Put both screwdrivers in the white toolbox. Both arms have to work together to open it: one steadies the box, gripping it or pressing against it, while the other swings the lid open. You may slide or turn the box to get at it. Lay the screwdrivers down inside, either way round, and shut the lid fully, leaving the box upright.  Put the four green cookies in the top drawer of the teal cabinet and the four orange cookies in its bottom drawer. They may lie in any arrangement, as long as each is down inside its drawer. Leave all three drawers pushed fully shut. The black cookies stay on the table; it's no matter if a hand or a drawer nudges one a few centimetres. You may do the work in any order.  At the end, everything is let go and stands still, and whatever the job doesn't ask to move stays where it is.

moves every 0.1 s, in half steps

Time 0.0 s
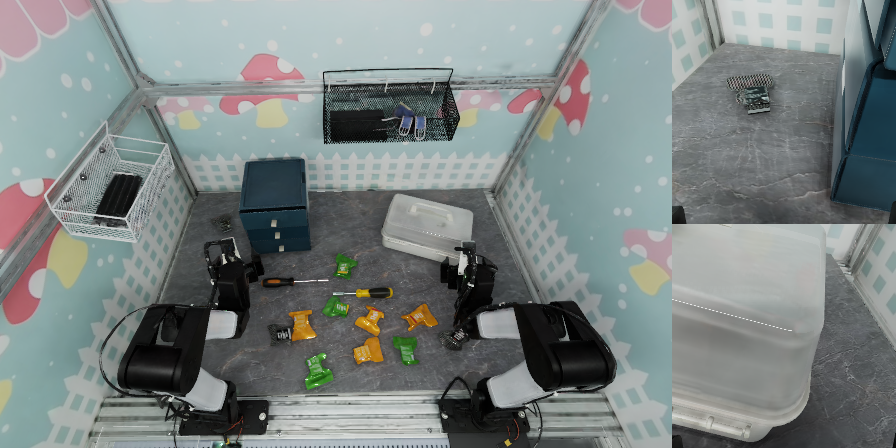C551 R597699376526534590595477481093 L430695379475529592597501526093

R471500493491484495467
R443500486482466492467
R409498477471444487482
R387496473462428482500
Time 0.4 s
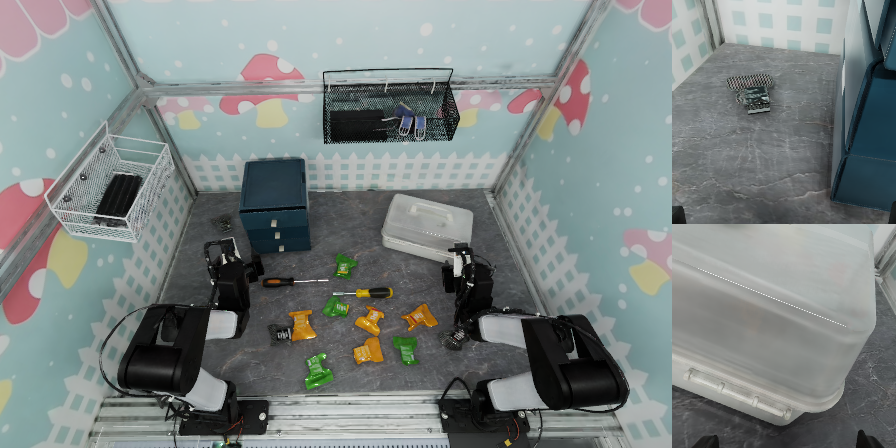C551 R590698374514541590596473498061 L430695379475529592597501526093

R374504469452416479500
R367516462446410477500
R368526454441406475500
R369532444439404474500
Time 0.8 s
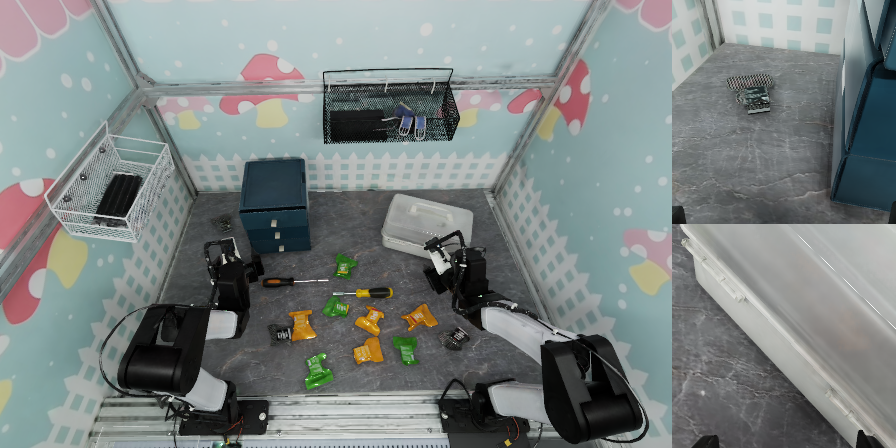C551 R570696372483559579584467543061 L430695379475529592597501526093

R378530441441408475500
R386534437443412476500
R393534433442414478500
R396528432444416478500
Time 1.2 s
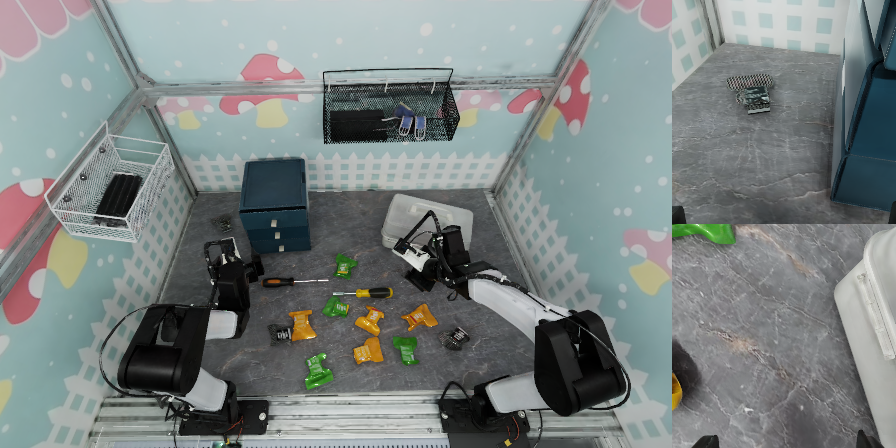C551 R552697369463578550554474580061 L430695379475529592597501526093

R394520431446416479500
R393516427446414479500
R410516426449426482500
R429514427455436484500
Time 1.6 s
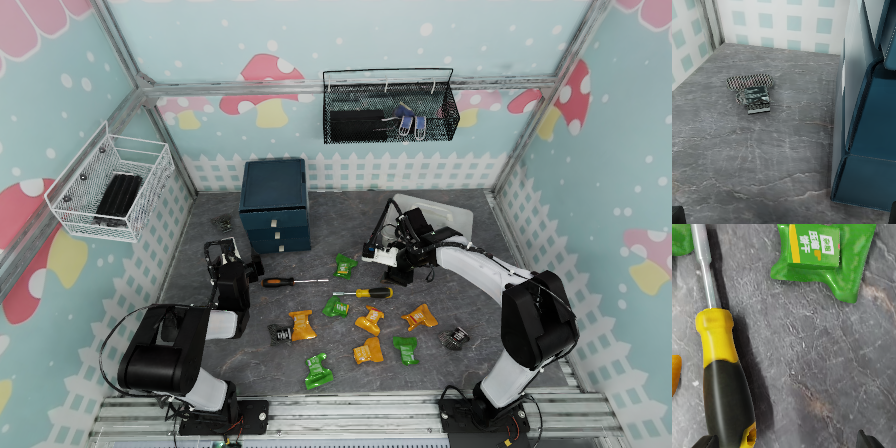C551 R534698365459590517516489598061 L430695379475529592597501526093

R466512435466460489500
R489508448475476494500
R502504461482488498500
R500502473485492500500
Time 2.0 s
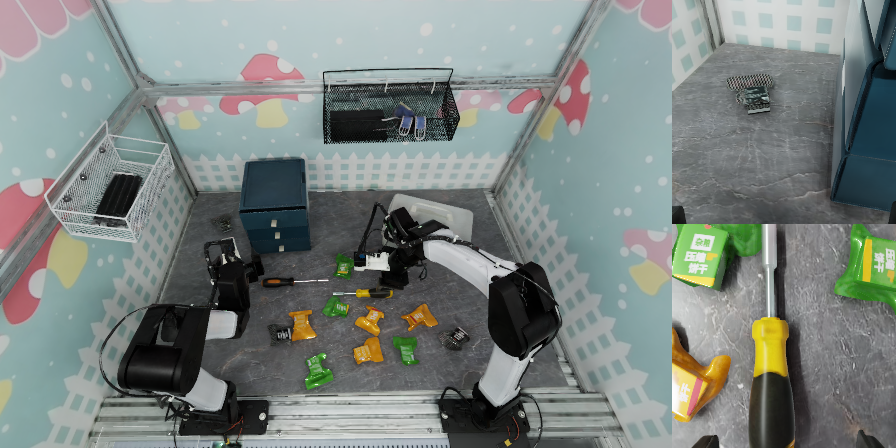C551 R531700360462592504503497600061 L430695379475529592597501526093

R498500480489494501500
R497500484491496501500
R498500487493496502500
R499500491
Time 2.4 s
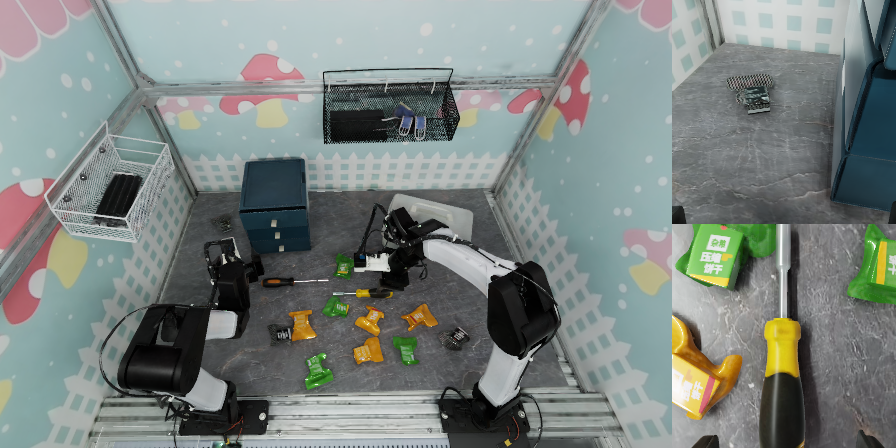C551 R531699358461592500501500600061 L430695379475529592597501526093

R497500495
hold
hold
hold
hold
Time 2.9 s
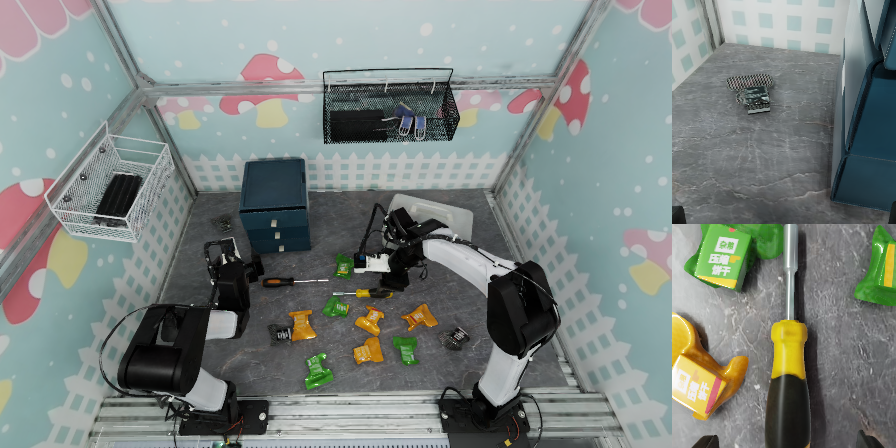C551 R531699357461592499501501600061 L430695379475529592597501526093

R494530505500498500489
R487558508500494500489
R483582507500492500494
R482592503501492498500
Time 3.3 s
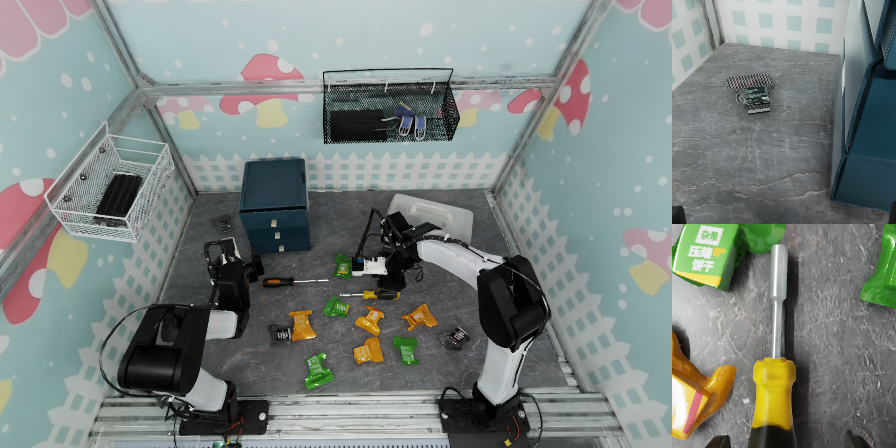C551 R530708359461592497499503600050 L430695379475529592597501526093

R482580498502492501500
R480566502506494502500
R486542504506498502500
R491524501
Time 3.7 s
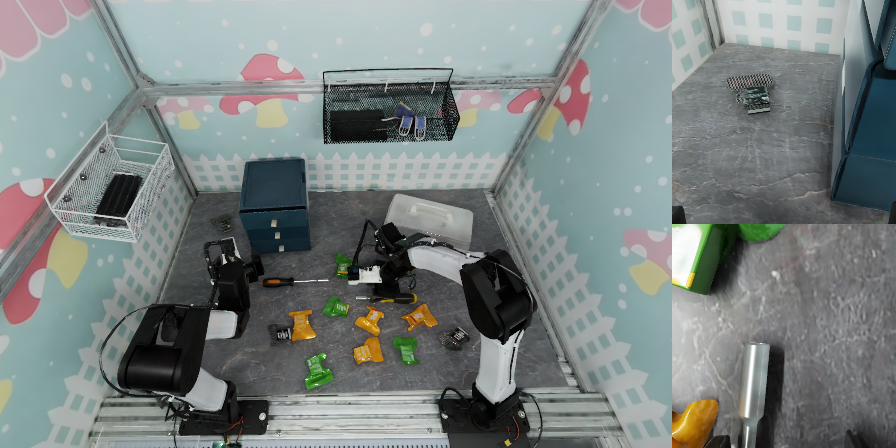C551 R527717359461592496496503600050 L430695379475529592597501526093

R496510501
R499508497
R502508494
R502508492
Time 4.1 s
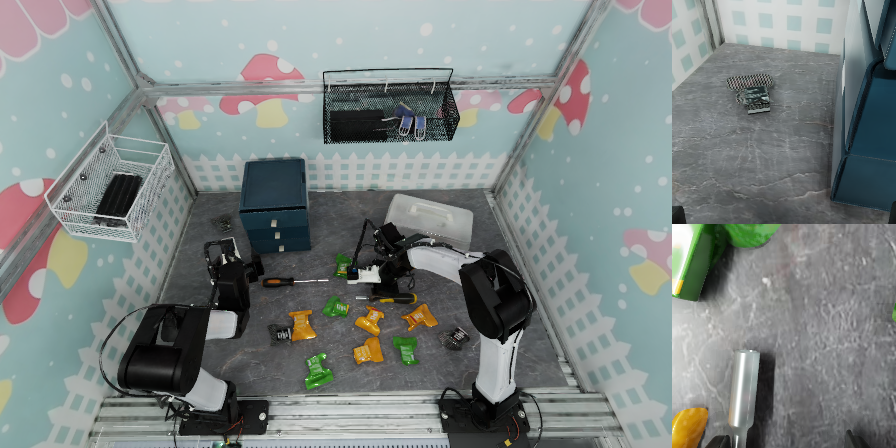C551 R527717359461592497496501600050 L430695379475529592597501526093

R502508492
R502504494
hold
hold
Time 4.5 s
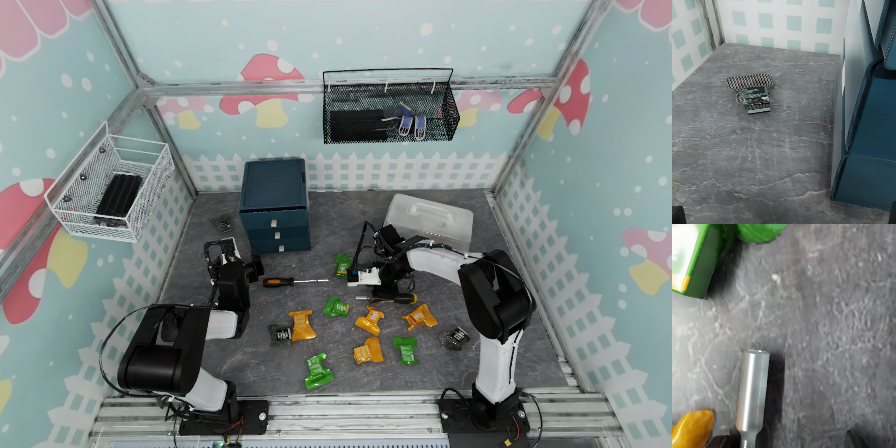C551 R527718358461592497496502600050 L430695379475529592597501526093

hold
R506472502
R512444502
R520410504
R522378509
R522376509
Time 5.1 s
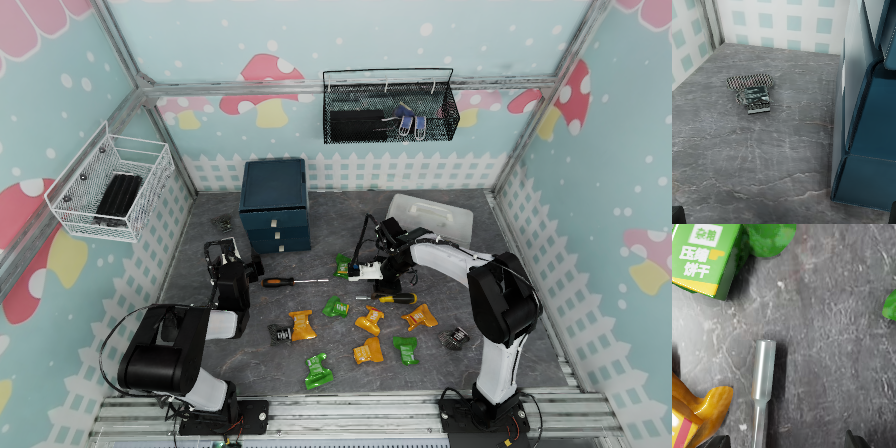C551 R528708359461592497496502600050 L430695379475529592597501526093

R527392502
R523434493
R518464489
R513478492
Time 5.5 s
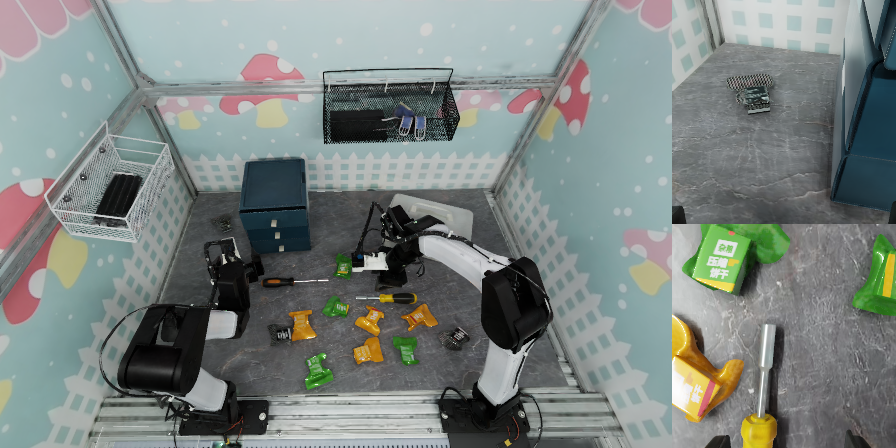C551 R530700358461592496497502600050 L430695379475529592597501526093

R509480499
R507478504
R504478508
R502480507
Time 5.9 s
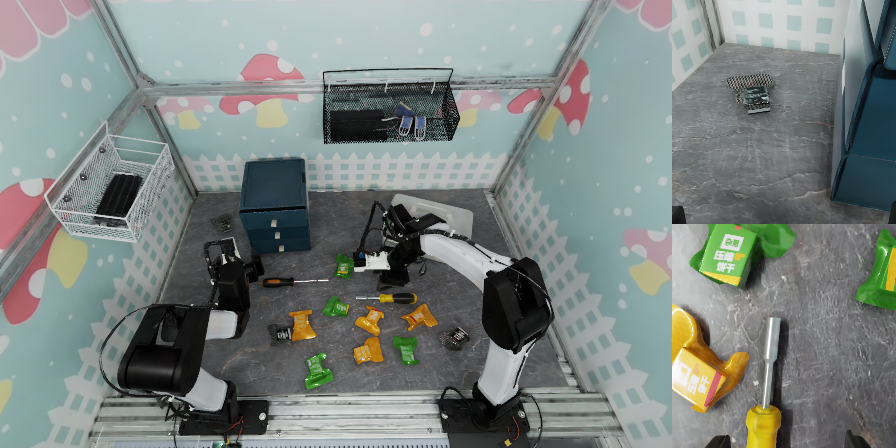C551 R531698358462592496496502600050 L430695379475529592597501526093

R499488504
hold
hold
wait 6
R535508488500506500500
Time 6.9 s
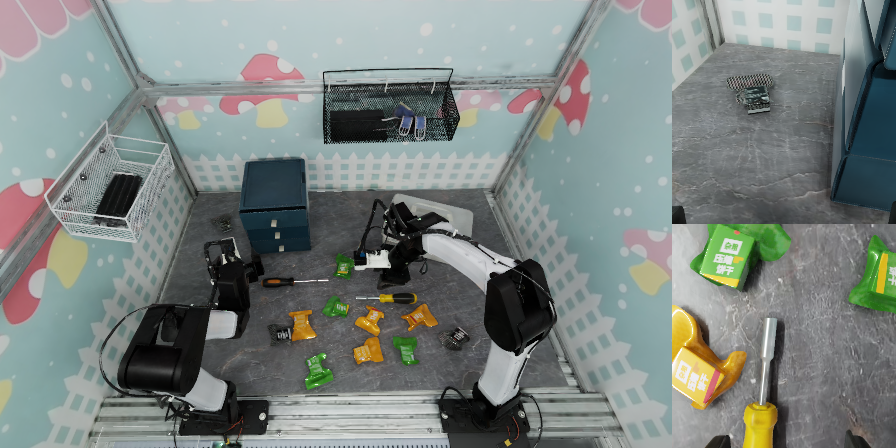C551 R531697359461592497496501600050 L430695379475529592597501526093

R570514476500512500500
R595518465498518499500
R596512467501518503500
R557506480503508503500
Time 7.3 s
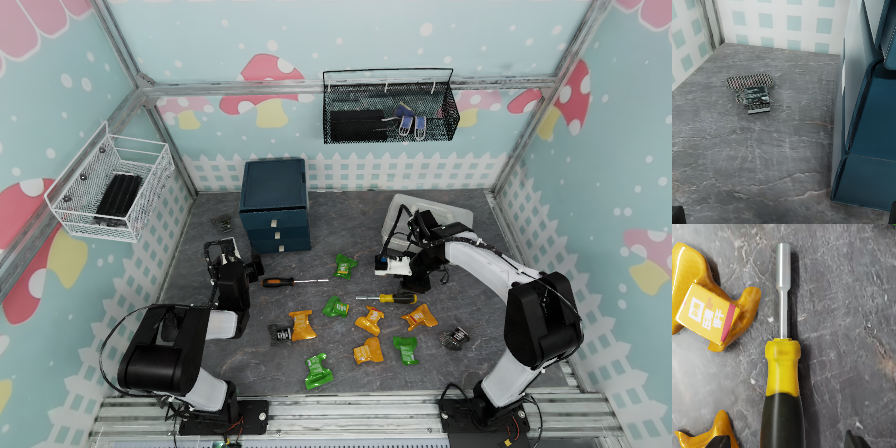C551 R546699354462592500507502600050 L430695379475529592597501526093

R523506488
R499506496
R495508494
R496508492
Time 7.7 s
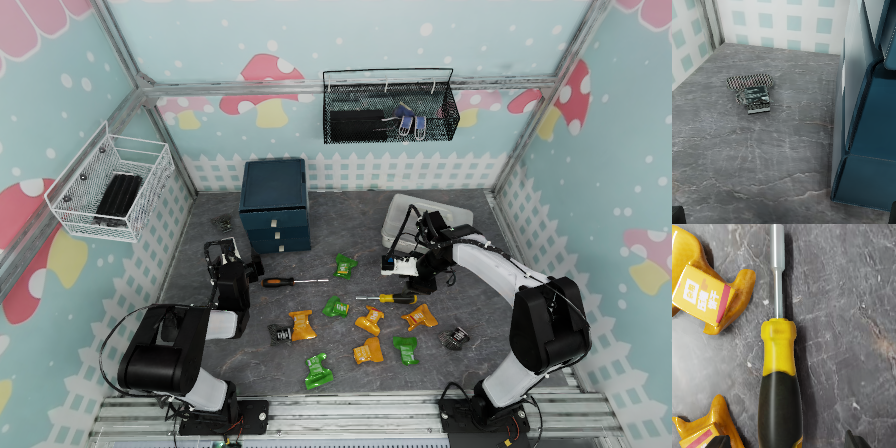C551 R548699354461592502507501600050 L430695379475529592597501526093

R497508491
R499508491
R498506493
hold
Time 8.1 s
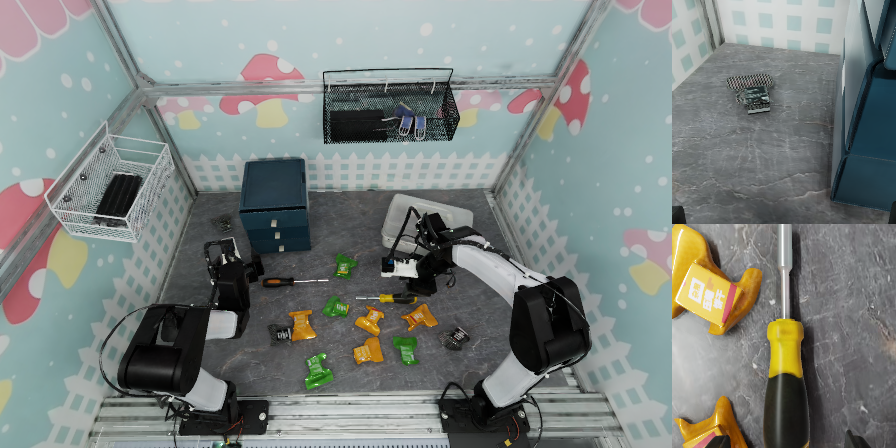C551 R548700353461592501507502600050 L430695379475529592597501526093

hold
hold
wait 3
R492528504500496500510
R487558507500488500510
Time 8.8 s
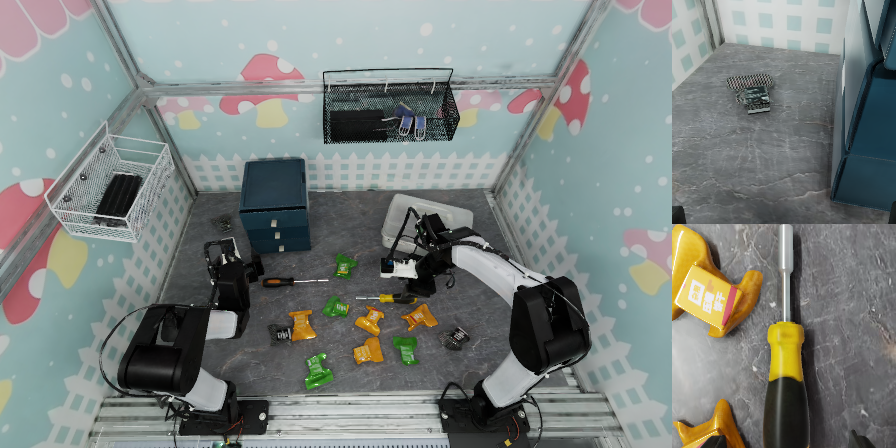C551 R547700353460592501506501600054 L430695379475529592597501526093

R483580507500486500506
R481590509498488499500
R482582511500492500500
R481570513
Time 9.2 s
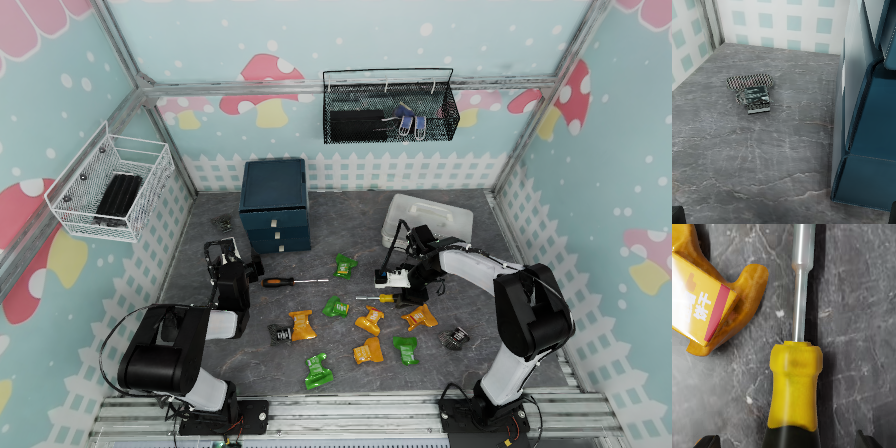C551 R545713353461592497499503600059 L430695379475529592597501526093

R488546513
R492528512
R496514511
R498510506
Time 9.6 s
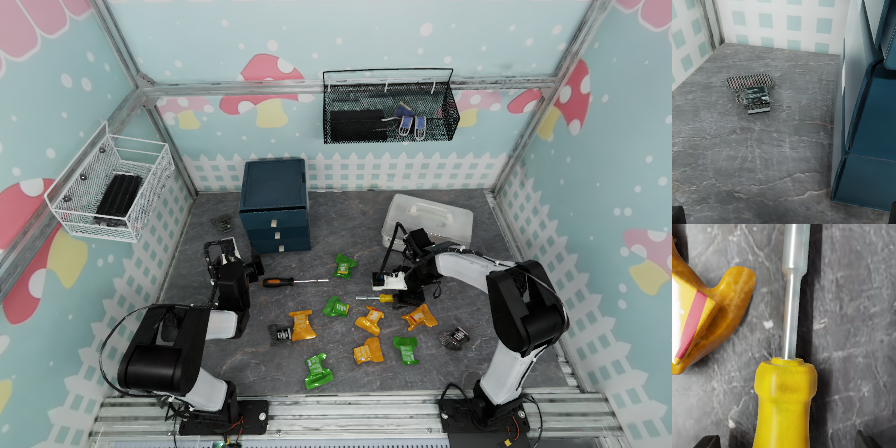C551 R543716354460592499498500600059 L430695379475529592597501526093

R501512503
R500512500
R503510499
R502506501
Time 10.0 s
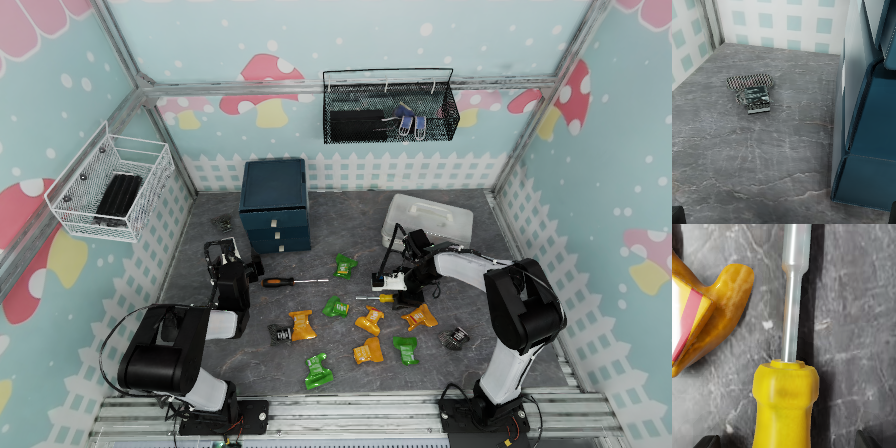C551 R543718354460592498498502600059 L430695379475529592597501526093

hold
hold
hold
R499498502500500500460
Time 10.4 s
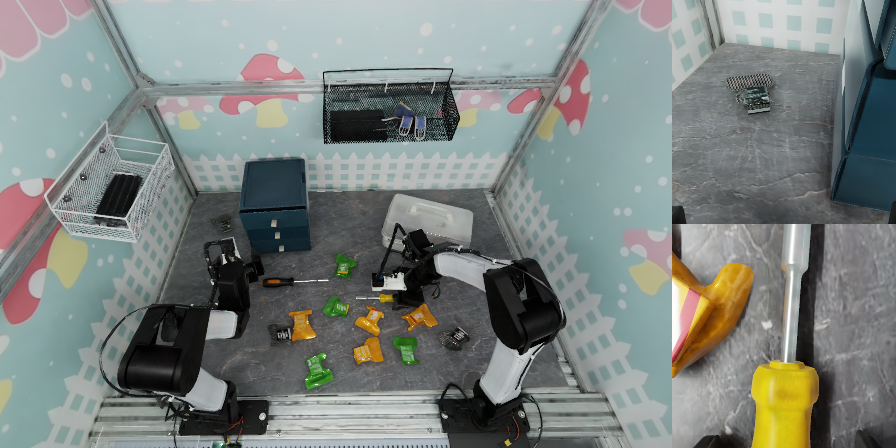C551 R543718354460592498498502600051 L430695379475529592597501526093

R499498502500500500460
R499498502500500500460
R499498504503500499475
R499498504503500499475
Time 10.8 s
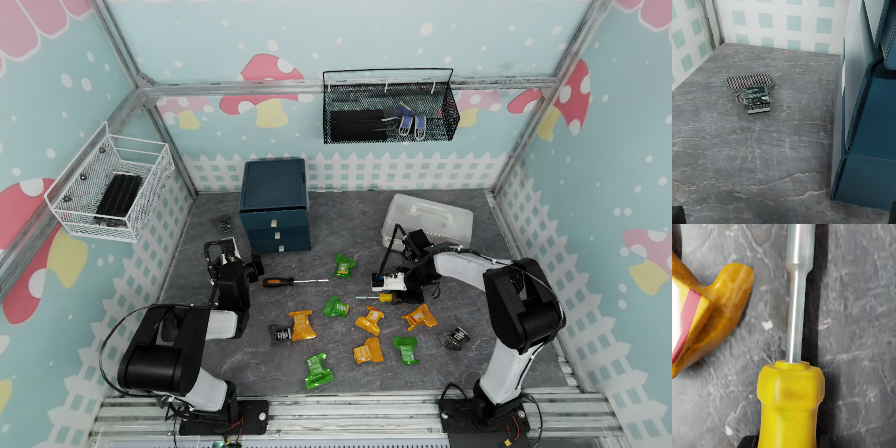C551 R543718354460592498498502600025 L430695379475529592597501526093

R501498503501500498475
hold
hold
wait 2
R511468499500502500490
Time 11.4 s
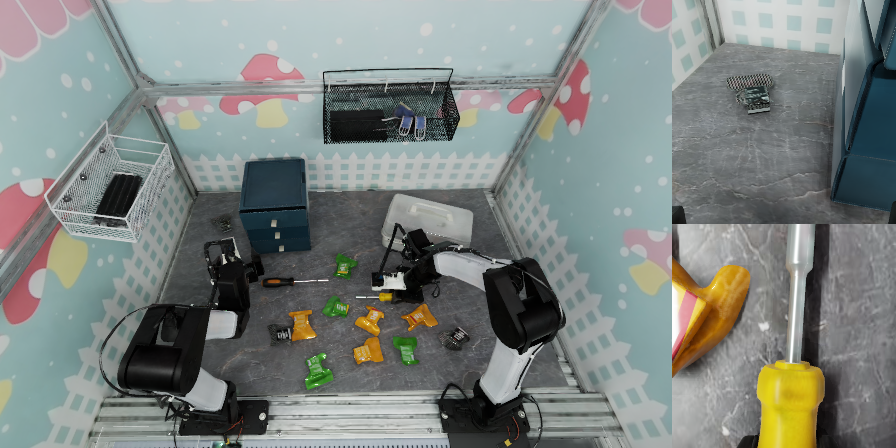C551 R543718354460592498498502600025 L430695379475529592597501526093

R521436500
R545424495502506501490
R568420492504508501490
R596444480502514501490
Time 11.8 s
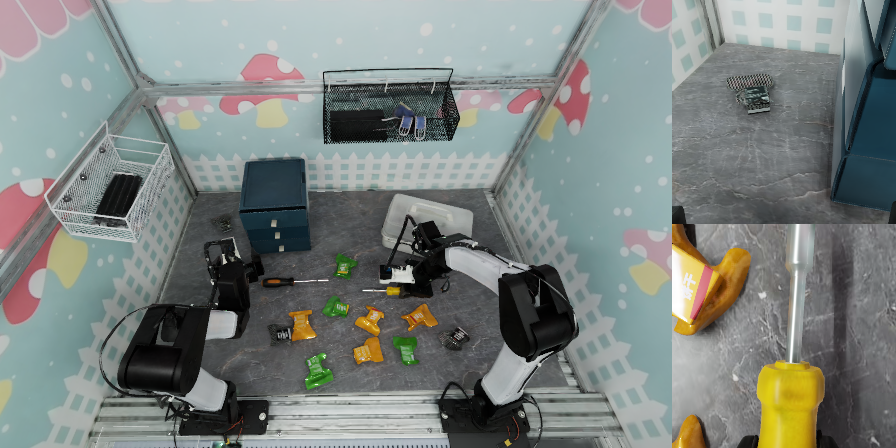C551 R550709355461592500503501600025 L430695379475529592597501526093

R610470470500514500490
R630492459498518499490
R643502451497518501490
R650500451499520502490
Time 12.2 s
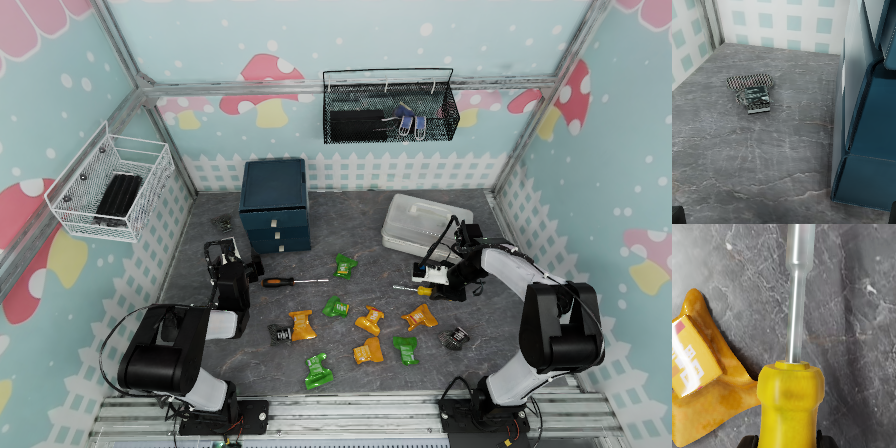C551 R573707352462592505518502598025 L430695379475529592597501526093

R649498455501518503490
R631498455503514503490
R619500456503510505490
R582516461501504504490
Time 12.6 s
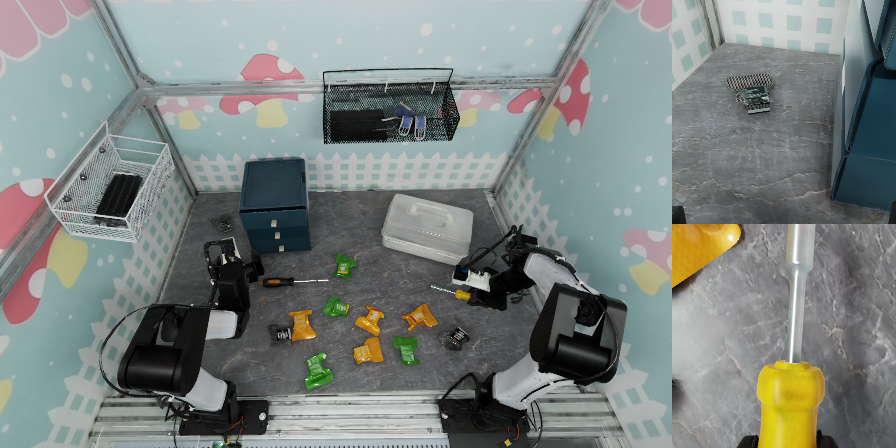C551 R595707348464593512532500595025 L430695379475529592597501526093

R554534469501502504490
R517554480498496506490
R495568488498496506490
R490550493
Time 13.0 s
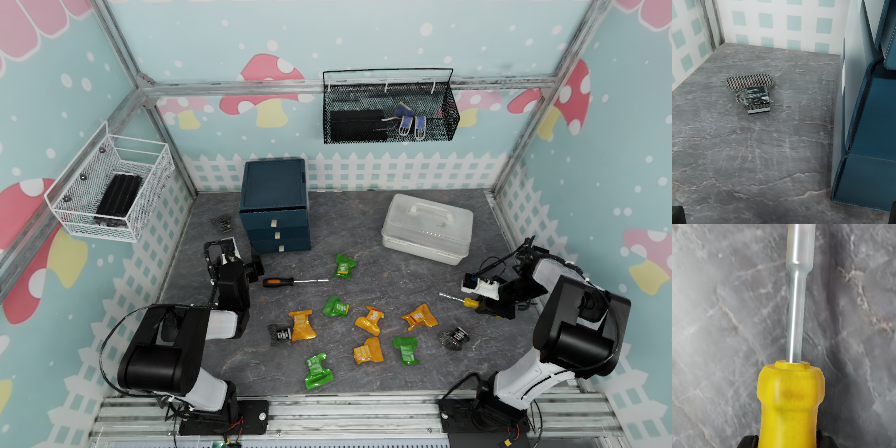C551 R602715345463592510533503594025 L430695379475529592597501526093

R492526498
R496508501
R494504498
R492502493
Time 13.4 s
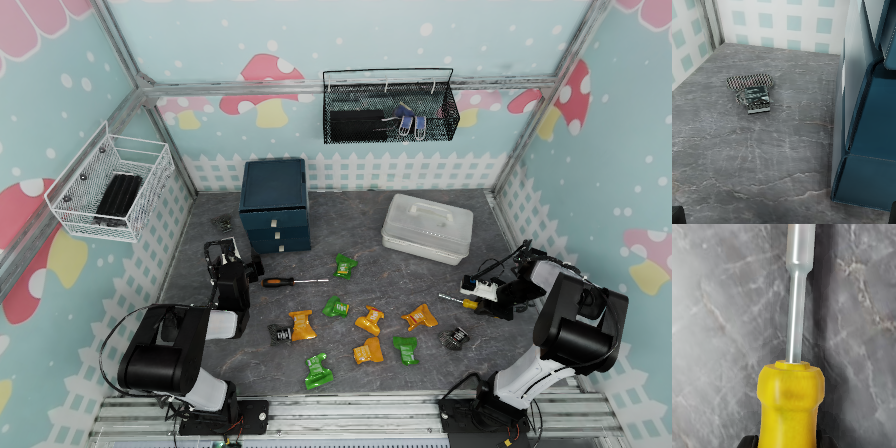C551 R603717346464592512533501594025 L430695379475529592597501526093

R490502491
R490502491
R491500495
R494498498
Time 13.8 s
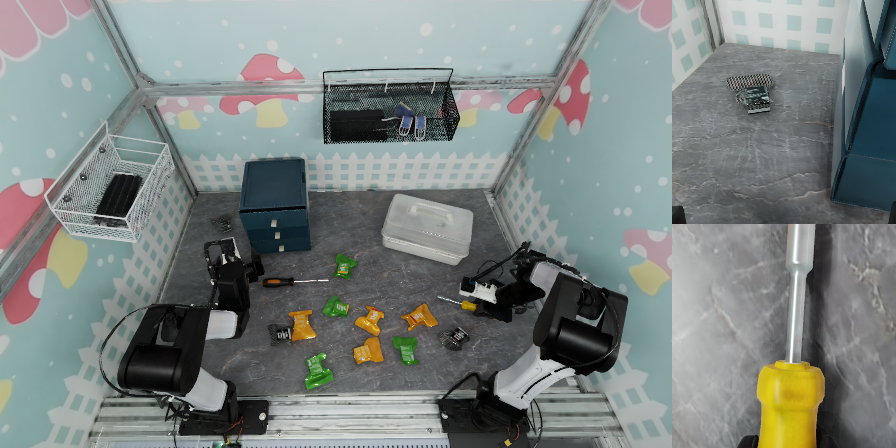C551 R601717345462592511533502594025 L430695379475529592597501526093

hold
hold
hold
hold
hold
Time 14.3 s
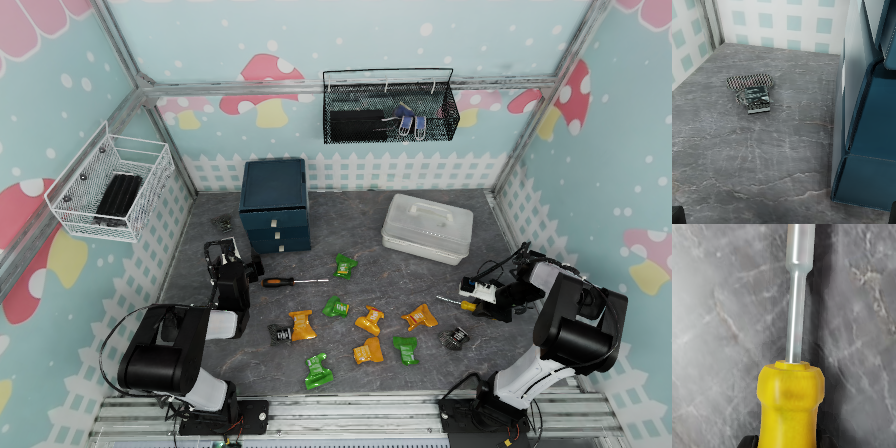C551 R601717344462592511533502594025 L430695379475529592597501526093

R502498501501500498535 L539504504500506500460
R502498501501500498535 L576508505500514500460
R507466498501500498530 L623512509498522499460
R514436496 L643510513501524498468
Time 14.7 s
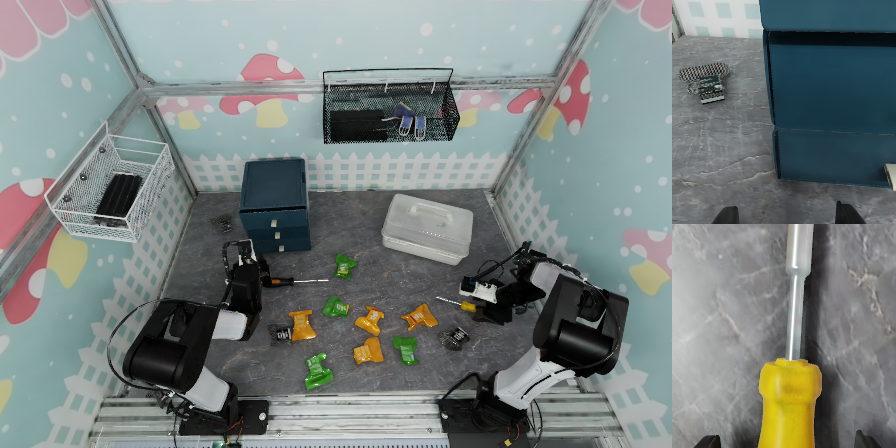C551 R601715344462592512533501595059 L444698379486531594599503514037

R518404510500512500500 L647502519503522497478
R524386524499524502500 L644500522505520497493
R516396543494548506500 L636500520505516497500
R505412556490568512500 L632500521505516497500
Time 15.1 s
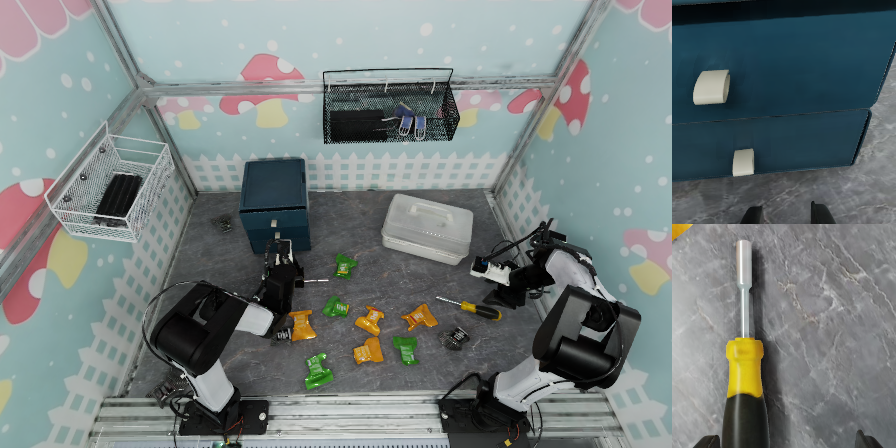C551 R605698351465591521543496590060 L470701381502532595600503497022

R502422574489588515500 L638500520504518495500
R501420589491600516500 L645502520504520495500
R504416600493608515500 L645506518501520496500
R511416606496614513500 L642514515498520499500
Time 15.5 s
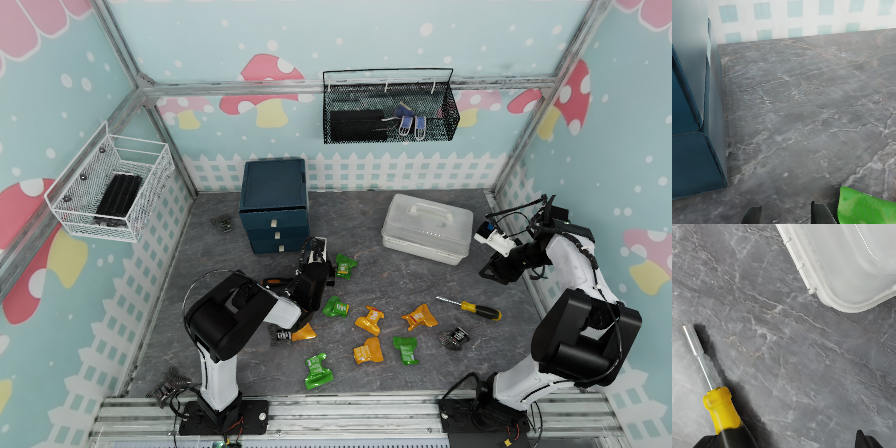C551 R604685363470590533577502564060 L496702384517530594598501482022

R518420608494620511500 L632516514497520501500
R527424615495624509500 L626518512497520501500
R533436622495630509500 L625520510496520501500
R537448623495634509500 L625522508495522503500
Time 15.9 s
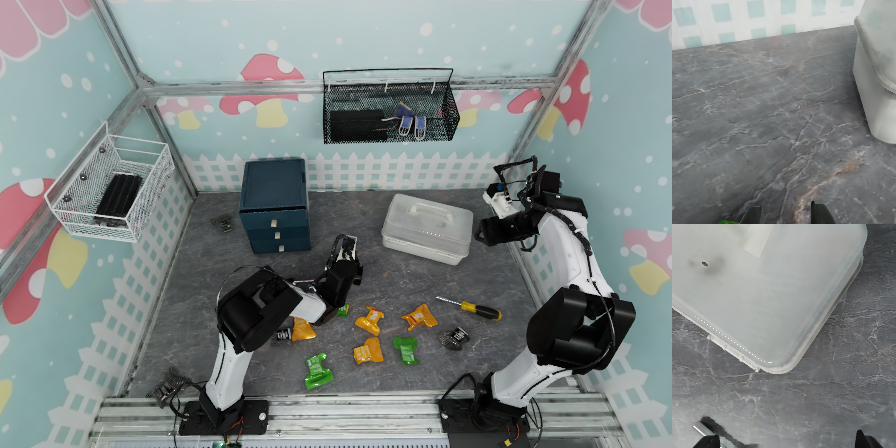C551 R604671380486589544598507517060 L517703386528530591595501470022

R538470619496638511500 L636524509495524503500
R539484617499642510500 L644526508495526503500
R540516607500640508500 L630526507495524503500
R540538601503636505500 L610526503494522505500
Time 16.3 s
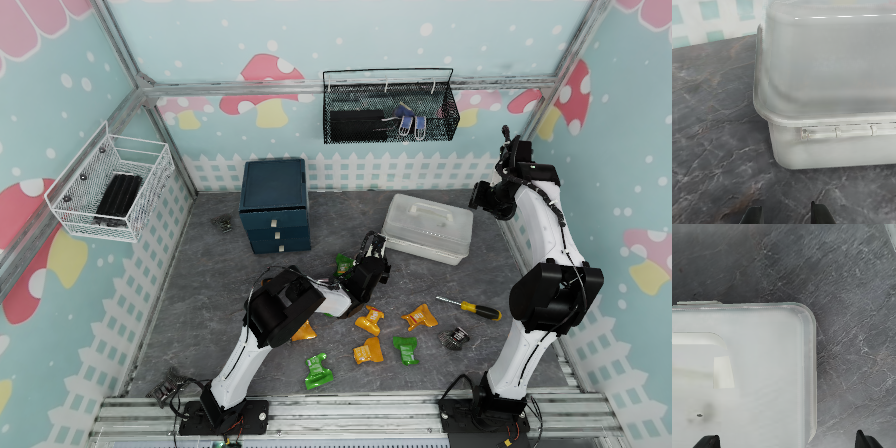C551 R604667399507589545590514459060 L539705387540530587591499458022

R539560577503620503500 L565522500496514507500
R539570563504606499500 L532520499496508507500
R537566549506592495500 L511516499498504506500
R535558549508580494500 L506514500
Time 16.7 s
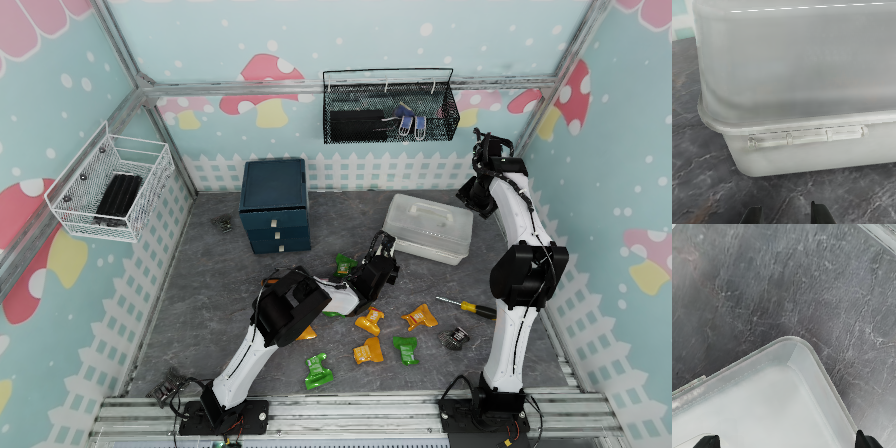C551 R606678408522591535562515423060 L544707387543532584589499455022

R529536534509558492500 L506510500
R527520521507538490500 L506510502
R526506512506524489500 L506508502
R523500514506516487500 L506502502
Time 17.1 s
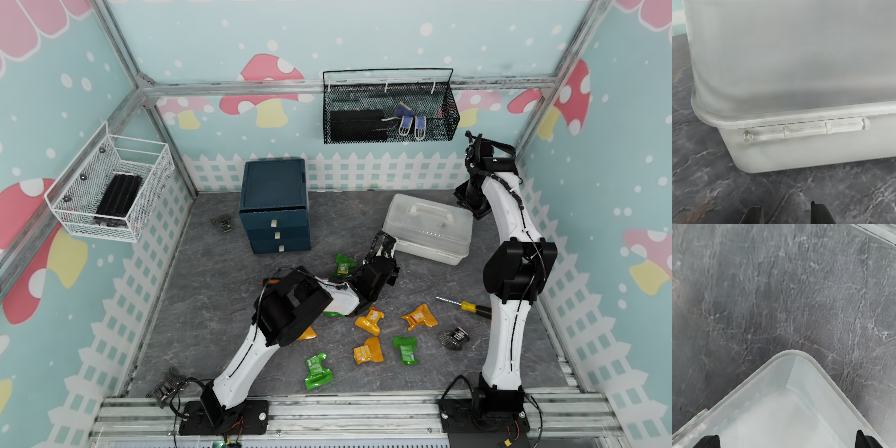C551 R606681409527591532549516414060 L544708387543533584589500454022

R520502515506512487500 L504498501
R520504515506510487500 L503496499
R518506516506508489500
R512508514502506492500
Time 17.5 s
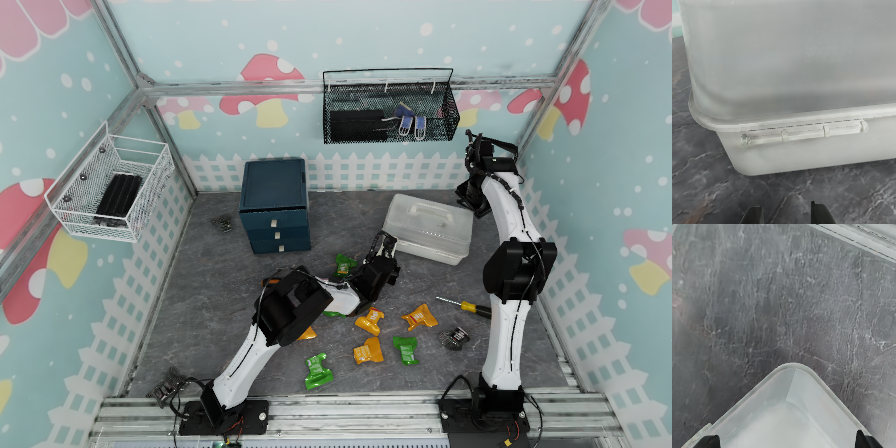C551 R608681410532589533546516412060 L545708388543533584589501454022

R508510509500504494500
R503506505
hold
R500492500
